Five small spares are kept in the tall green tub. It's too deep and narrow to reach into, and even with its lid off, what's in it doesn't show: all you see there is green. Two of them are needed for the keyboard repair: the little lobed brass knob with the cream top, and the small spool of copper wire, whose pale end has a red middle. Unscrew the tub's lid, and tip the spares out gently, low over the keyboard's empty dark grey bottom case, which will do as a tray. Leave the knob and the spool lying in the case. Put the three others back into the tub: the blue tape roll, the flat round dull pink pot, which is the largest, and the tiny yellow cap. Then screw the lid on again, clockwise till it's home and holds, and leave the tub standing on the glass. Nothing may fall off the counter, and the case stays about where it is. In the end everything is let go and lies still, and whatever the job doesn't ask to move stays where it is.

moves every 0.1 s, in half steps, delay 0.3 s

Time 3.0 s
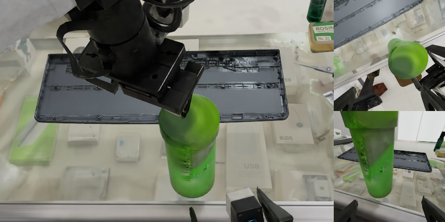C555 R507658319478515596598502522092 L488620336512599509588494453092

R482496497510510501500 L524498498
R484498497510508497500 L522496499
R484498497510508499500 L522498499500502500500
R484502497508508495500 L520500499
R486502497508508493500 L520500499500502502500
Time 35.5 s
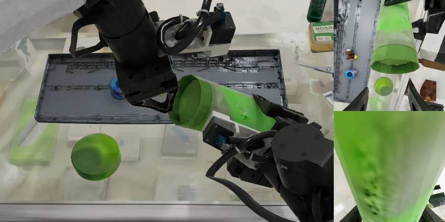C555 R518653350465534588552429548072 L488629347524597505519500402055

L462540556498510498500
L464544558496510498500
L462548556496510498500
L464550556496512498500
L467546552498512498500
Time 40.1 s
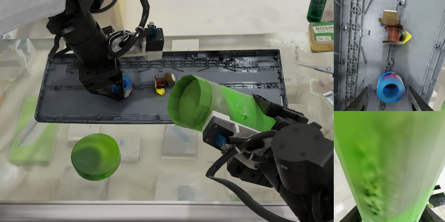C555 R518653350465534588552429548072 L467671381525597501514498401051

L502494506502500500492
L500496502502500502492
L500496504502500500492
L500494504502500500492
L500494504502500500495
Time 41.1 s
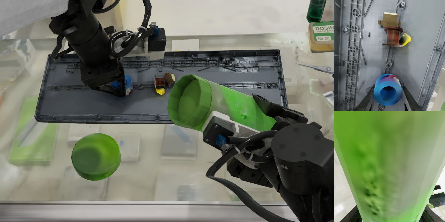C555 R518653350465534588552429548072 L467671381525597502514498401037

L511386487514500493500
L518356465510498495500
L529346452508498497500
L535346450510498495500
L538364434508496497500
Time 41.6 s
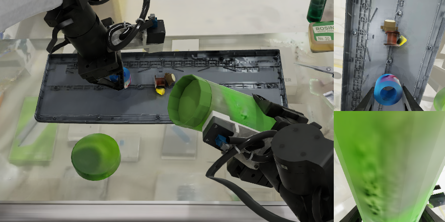C555 R518653350465534588552429548072 L468660379525597503514499401037

L539382422506494496500
L539412418504494496500
L535432422504492496500
L526448430502490498500
L512466445500492498500
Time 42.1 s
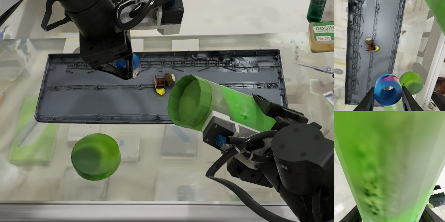C555 R518653350465534588552429548072 L477638364524597502513499401037

L505478450500492500500
L501484452498494500500
L503486452
L501484456
L498484462500496500500
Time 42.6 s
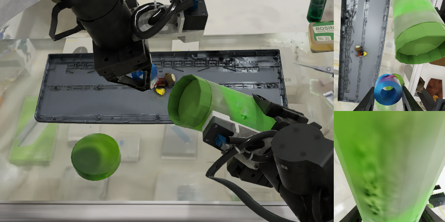C555 R518653350465534588552429548072 L483632354525597503515500401037

L496486468
L494488470
L492490471500496502500
L492490471
L494490472
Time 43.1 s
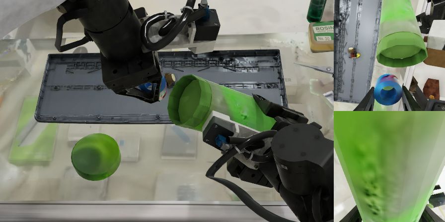C555 R518653350465534588552429548072 L486630348525597503516499401037

L491490477
L487490483
L485492487
L485492487
L485492487
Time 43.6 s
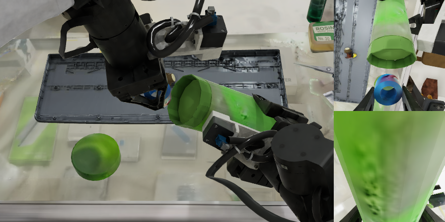C555 R518653350465534588552429548072 L487630345524597503517499401037

L485492487
L491492491
L494496496
L496502498
L498504500
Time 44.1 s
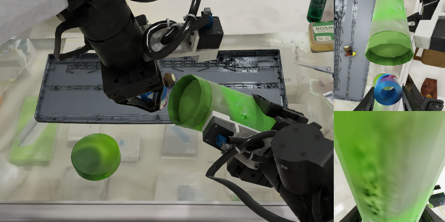C555 R518653350465534588552429548072 L486628344524597504517499401037

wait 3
L516508503
L532518506
L546526509
L555534513
L551534515
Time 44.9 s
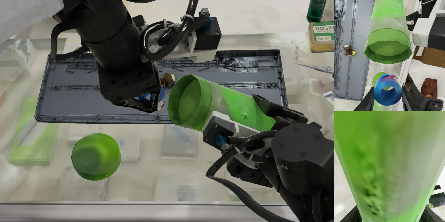C555 R518653350465534588552429548072 L486629343524597504517500401037

L545524517
L539510518
L535506518
L531508518
L527508516
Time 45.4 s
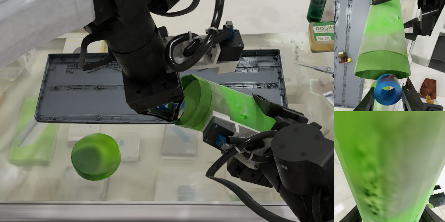C555 R518653350465534588552429548072 L492633343523597502517498401037

L523508515500500498514
L521506515500500498512
L521506513500500498506
L519506513
L517508511
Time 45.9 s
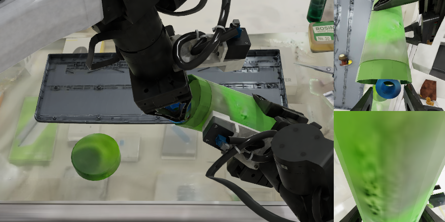C555 R518653350465534588552429548072 L494634344523597503517499402049

L514508507
L500498502
L486490499
L458476495
L435464490502500496500
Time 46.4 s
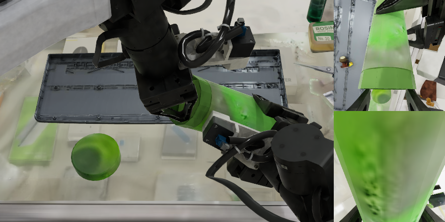C555 R518653350465534588552429548072 L495635345523597502518498402049

L435464488
R518502499 L439464506504488494500
R538504500 L446476525502476494500
R552506497 L447490541502462494500
R561508494500496498490 L453492549502456494500
R557508492500492498490 L459488552504452494500
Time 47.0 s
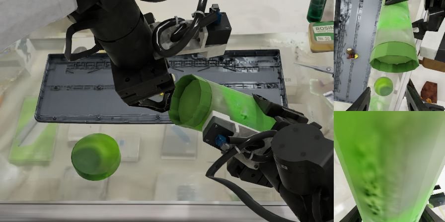C555 R519653351466533588553430547072 L487630348525597507523501403049

R551510491500490496490 L458488555506450494500
R531510490500488496490 L462488560508448493500
R511508487500488496490 L462490562506448494500
R501508488498490498490 L464496558506446494500
R501506488498492498490 L470502558506446494500
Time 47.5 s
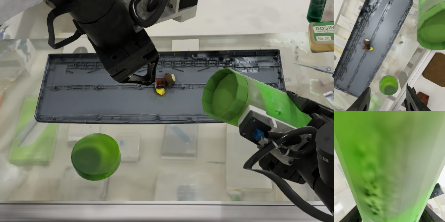C555 R532653352468532589555430545072 L481629360526595517550502413049

R505506490498494498490 L477514555506446496500
R507508490 L477526549502446496500
R504510492 L479540541502444498500
R502508494 L480552531500444498500
L485570519498442500495
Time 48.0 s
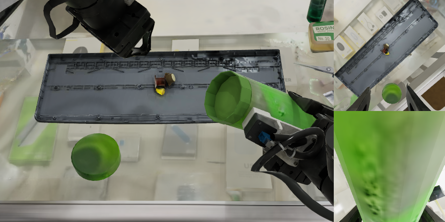C555 R531653351464532588553430547072 L480628371525592531574502433049

L491580511498442500495
L500588502498444500493
L504594494498444500495
L502592492498446502494
L499582492500450502500
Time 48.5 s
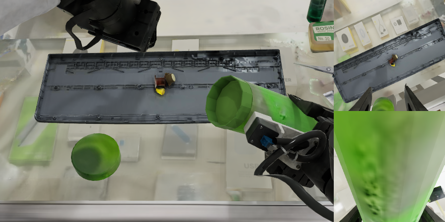C555 R531654350463533587551429549072 L481637377519589542592499460042

L492570494500456502500
L484548495500468504500
L484542495500472504500
L486540495502476506500
L488542493500478506500
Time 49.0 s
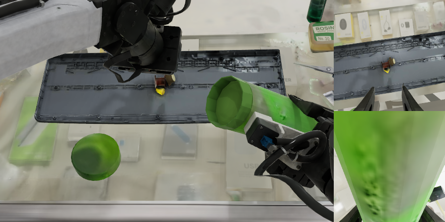C555 R531654350464533587551429549072 L486650376510588546599496485037

L486544493499482508500
L486540495500484506500
L484538493500484506500
L485538491499484508500
L485536491499486508500
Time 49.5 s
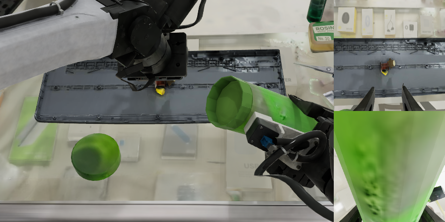C555 R531654350464533587551429549072 L487654376507588548600495496037

L484532493499490508500
L480526493499492508500
L480522495499494508500
L480520493499496510500
L480520493497498510500
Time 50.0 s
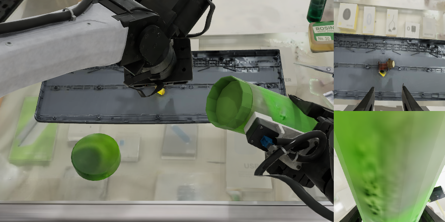C555 R531654350464533587551429549072 L488656376504587549600494502037

L480520493497498510500
L484518493498498508500
L488512495
L492506498
L496502500
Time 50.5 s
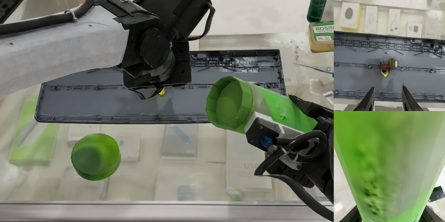C555 R531654350464533587551429549072 L486658376501588548600496503037

hold
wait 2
L499524512498500502500
L498546524496500504500
L501556522494502504500
L501546518
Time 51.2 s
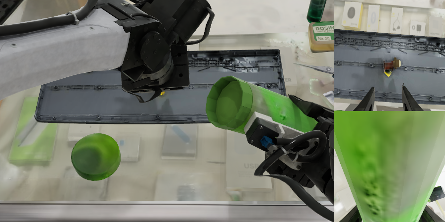C555 R531654350464533587551429549072 L486659375500588548600498504037

L503524518500502498500
L503520510498502498500
L502522506
L501518508
L501510508
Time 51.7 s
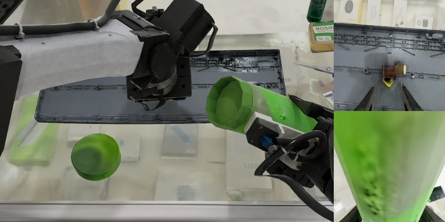C555 R531654350464533587551429549072 L485670377496589545600502504037

L502506506
L500504506498502498495
L500504506498502498495
L502502506498502498492
L502500506498502498492
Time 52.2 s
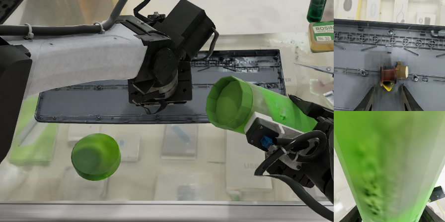C555 R531654350464533587551429549072 L486672377496590544600502504034

L502500506500502498492
L502500506500502498492
L500500506500502500492
L500500504500502500492
L502500502500500500493
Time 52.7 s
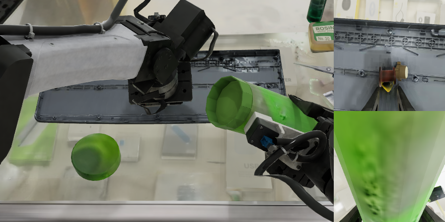C555 R531654350464533587551429549072 L486672377497590544600501504020

L504500500500500500494
L504500500500500498495
L504500500500500498495
L504488496502500498506
L504476494504500496500
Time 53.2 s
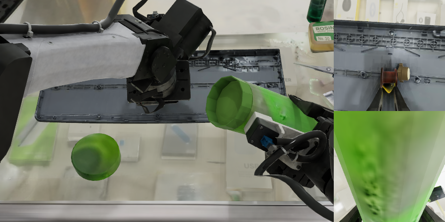C555 R531654350464533587551429549072 L485672378497590544600502503015

L504452494506502492500
L504428494511502489500
L504430494511502489500
L502436494511500491500
L501454492508500495500
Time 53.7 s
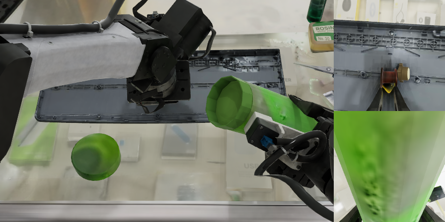C555 R531654350464533587551429549072 L486671378498590544600501503015

L499468490506500496500
L499468490506500496500
L499468492506500496500
L500466496506500496500
L500476500
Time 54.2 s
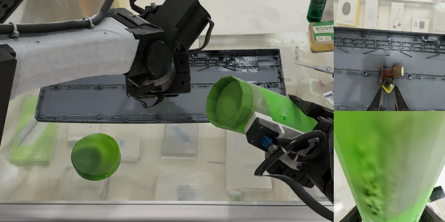C555 R531654350464533587551430549072 L486668378500589546600498503015

L498490498
L496502498
L496504498
hold
hold
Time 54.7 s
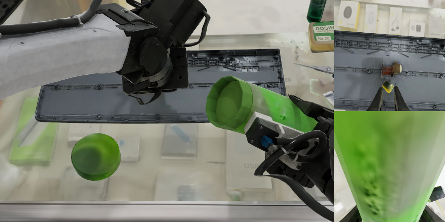C555 R531654350464533587551430549072 L486663378502588548600496503015

hold
hold
hold
hold
hold
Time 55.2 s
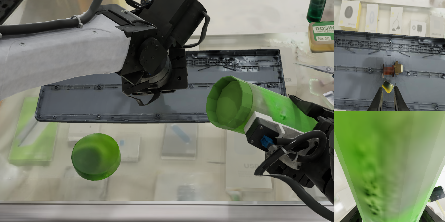C555 R531654350464533587551430549072 L485663378501587548600497503014

hold
L505478490500516500500
L509454483500532500500
L514432475500546502500
L520422473500556500500
L524426471498560500500
L526430472498562500500
L530432472500562498500
L536426476502562494500
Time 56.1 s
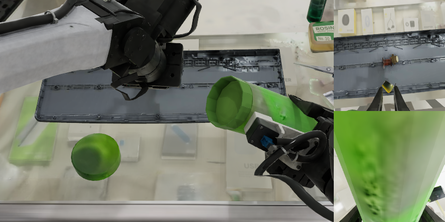C555 R531654350464533587551430549072 L485652373510588546598499481014

L536426474502562494500
L538428470502564494500
L538436466502564494500
L538442464502564492500
L541448460502564492500
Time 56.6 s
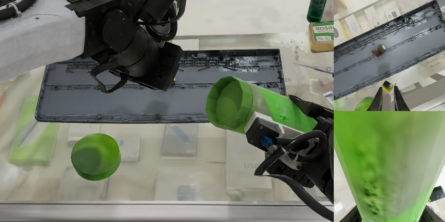C555 R531654350464534587551430549072 L487643365521590537586501449014

L541450456503564490500
L543454453505564490500
L543454451505564490500
L538460466505548490500
L536462470503544490500
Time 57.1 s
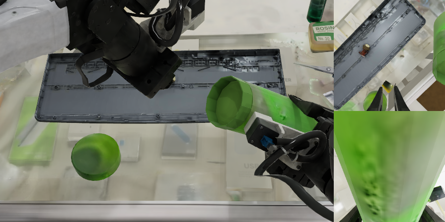C555 R531654350464534587551430549072 L490638356531591526563500422014

L532464470503540490500
L534466470503540490500
L531468480503532488500
L529466484503528488500
L525468484501526488500
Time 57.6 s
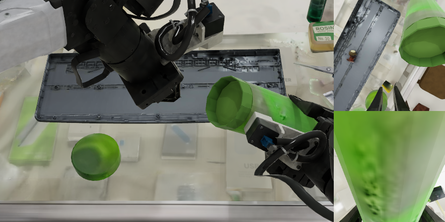C555 R531654350464534587551430549072 L493636349536592516541500409014

L527468482501526488500
L527470482501524488500
L527470482503524488500
L527470482501524490500
L523470487501520490500
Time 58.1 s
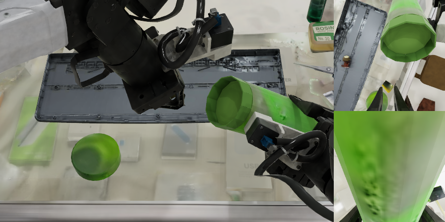C555 R531654350464534587551430549072 L495634346538592511529499404014

L524470496503514488500
L522478499501510488500
L520478499501508488500
L520478499501508488500
L520478499501508490500
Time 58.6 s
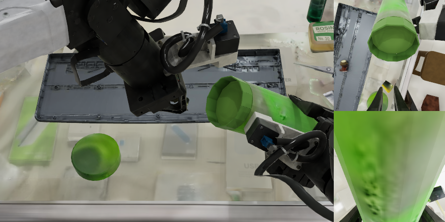C555 R531654350464534587551430549072 L495633343538592508522500402014

L518480501501506490500
L512488501500504494500
L506500498
L502500502
hold
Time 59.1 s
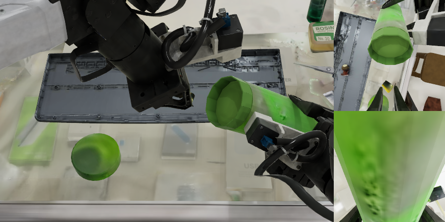C555 R531654350464534587551430549072 L498630343543590507519499402014

hold
L500504502
L500504502
L500504502
L500504502
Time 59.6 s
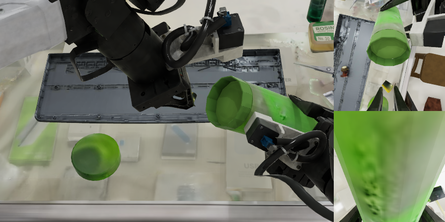C555 R531654350464534587551430549072 L498630343543590507518499402014

L500504502
hold
L518514503
L534522506
L546532507
L548540507496496504500
L538534508496494504500
L528526508498494504500
L518518507500494504500
L514514507500494502500
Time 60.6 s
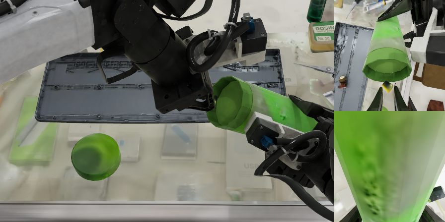C555 R531654350464534587551430549072 L507634344545589506516499401014

L508514504500494504500
L506514504498494504500
L504512504498496504514
L502510504498496504512
L500510502498496504506
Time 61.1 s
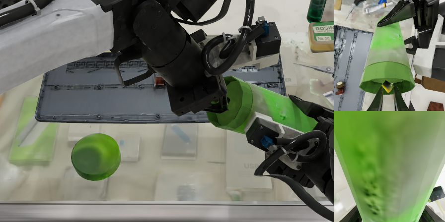C555 R531654350464534587551430549072 L509636345545589507516499401014

L498510500
L498512500498496504500
L498512500498496504500
L488506499
L476498496
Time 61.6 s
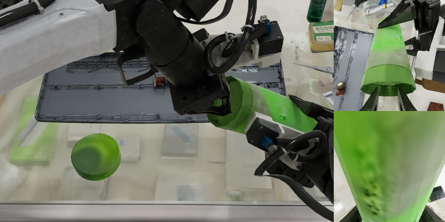C555 R531654350464534587551430549072 L510636345545589507517499401026

L450488491
L425480483
L405470480
R484500495501506510490 L401466484502494498500
R471500488503510522490 L401476482498488500500
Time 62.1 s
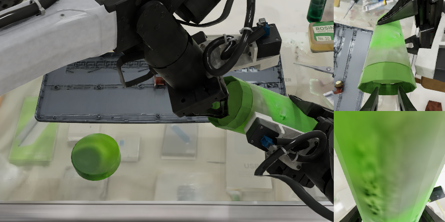C555 R531654350464534587551430549072 L506637344542591506519498402026

R469508486498514524490 L413490479496488502500
R473524480492520528490 L425506483492478503510
R469520480492526534490 L433518488490468503510
R465518478493528540490 L436528492486456505512
R465514482493532542490 L440530496486450507507
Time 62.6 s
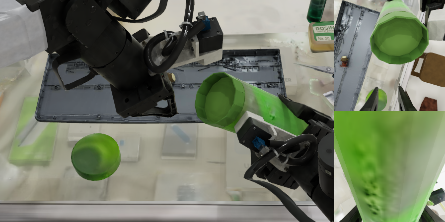C555 R525652348461525589562435545072 L490632343541591510527498404030

R463506488497534546490 L448528501488448507510
R461498490499536548490 L450528503490446507507
R461498490499536548490 L450530505490446507509
R463500488499536548490 L448530505490444507507
R463500486499536550490 L448530505490444507510
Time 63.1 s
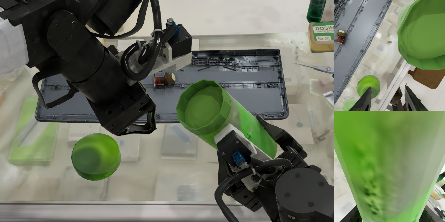C555 R513654343465517592581456539072 L481639342533594510552491415048

R463500484499534550490 L450530503492444507507
R461506482499534548490 L450530503492444507509
R461510482501534548490 L448532503492444507507
R473528486500526534490 L448532505490444507510
R486544493501520520490 L448534505489444509507
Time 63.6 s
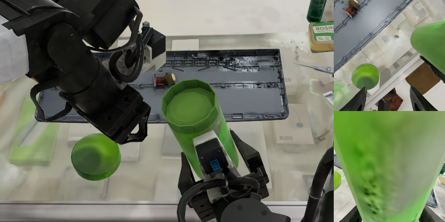C555 R502653339476509597595484525072 L475645343524596512576489436064

R500546498499514508490 L450536503489444509510
R502542496500510500490 L448542501487444511507
R500526494 L450546499485448511509
R498516494 L454544499487452511507
R498512494 L458540497489460511500
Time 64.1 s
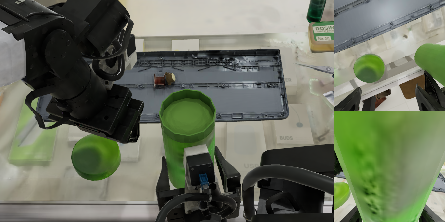C555 R498658338485506599599500515072 L468650344516598512593489465079

R498512494 L466530496491472509500
R498512494 L468526496494476508506
R498512494 L468526496494478508506
R498510494 L466530494492476507500
R500504498 L466530494491476509500
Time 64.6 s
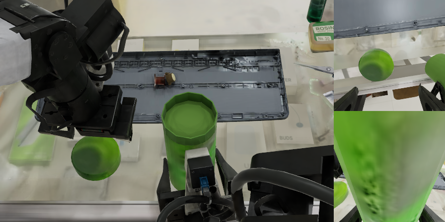C555 R498659338486505599599500514072 L464654345510599510599491486089

L466532494491476509500
L470526494494482508500
L472522492496486508500
L476518493496492506500
L478516493496494506500
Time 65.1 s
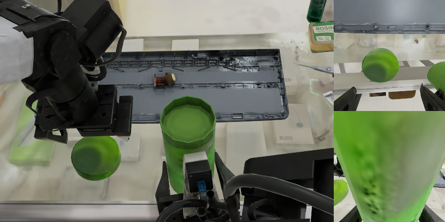C555 R498660337487505599599499513072 L462657345507599508600493498091

L478516493496496506500
L481516491496496506500
L484514493498498506500
L490508495
L494504500
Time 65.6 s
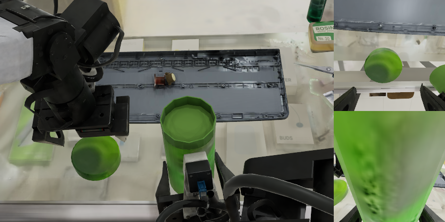C555 R498660337487505599599499513072 L460658345506600507600494501091

hold
hold
hold
hold
L501526508496500502500
